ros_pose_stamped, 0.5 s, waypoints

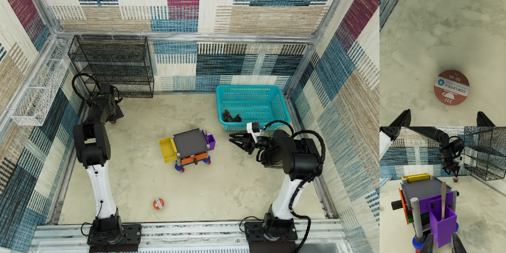R 341 -172 165, 19 98 2, 98 -19 -1, 20. L 528 401 62, 34 24 -91, 52 -86 -3, 67. Camera -168 33 982, 57 -3 -82, -2 -100 1
right_pose: {position: {x: 0.3409, y: -0.1716, z: 0.1648}, orientation: {x: -0.544, y: -0.442, z: -0.547, w: 0.457}}
right_gripper: {position: 0.0197}
left_pose: {position: {x: 0.5275, y: 0.4012, z: 0.0624}, orientation: {x: -0.943, y: -0.258, z: -0.198, w: 0.072}}
left_gripper: {position: 0.0671}

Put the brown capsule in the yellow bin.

right_pose: {position: {x: 0.3407, y: -0.1723, z: 0.1645}, orientation: {x: -0.546, y: -0.441, z: -0.548, w: 0.455}}
left_pose: {position: {x: 0.5403, y: 0.4010, z: 0.0615}, orientation: {x: -0.943, y: -0.250, z: -0.212, w: 0.057}}
left_gripper: {position: 0.0672}
